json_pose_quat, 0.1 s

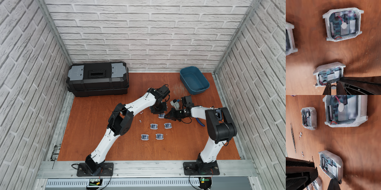R 322 -127 22, 15 74 -65, -2 -66 -75, 0. L 342 -97 41, 1 -30 -95, -1 -95 30, 6. Camera -148 50 987, 56 -2 -83, -1 -100 1
{"right": {"position": [0.322, -0.127, 0.022], "rotation": [0.411, -0.909, 0.040, -0.062], "gripper": 0.000}, "left": {"position": [0.342, -0.097, 0.041], "rotation": [0.152, 0.988, -0.006, 0.006], "gripper": 0.006}}

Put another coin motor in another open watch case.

{"right": {"position": [0.319, -0.131, 0.010], "rotation": [0.392, -0.917, 0.048, -0.053]}, "left": {"position": [0.343, -0.099, 0.041], "rotation": [0.154, 0.988, -0.006, 0.008], "gripper": 0.002}}
